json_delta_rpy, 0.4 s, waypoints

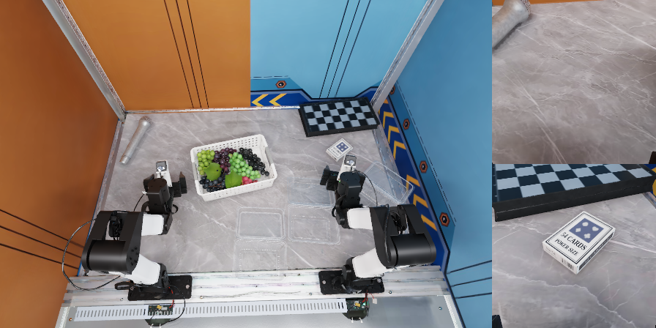R 375 -333 79, 89 -23 -41, -24 -97 3, 99. L 377 314 73, 90 13 -42, 10 -99 -10, 98. Camera -107 22 976, 50 0 -86, -3 -100 -1

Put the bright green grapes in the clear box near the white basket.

{"right": {"position": {"x": 0.9, "y": 40.8, "z": 24.9}, "rotation": {"roll": -1.2, "pitch": 6.4, "yaw": 7.4}}}
